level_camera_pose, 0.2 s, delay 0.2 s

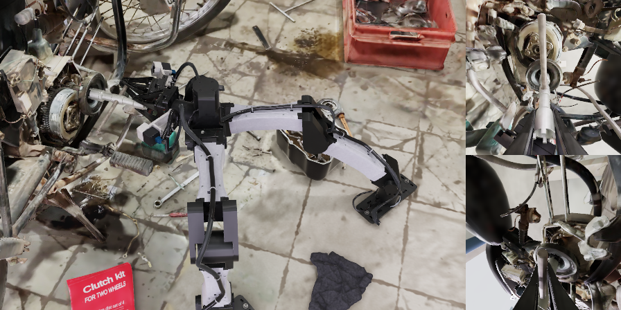R -261 864 961, -91 -38 18, -38 92 6, 10. L -219 865 890, -95 1 31, 1 -100 8, 24. Camera 1261, 0 76 65, 100 0 0
R435716490409462518462592506010 L445716472405501531501400508024

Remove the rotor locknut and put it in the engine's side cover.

R434716491410462519462592506000 L445716473405501531501400508000
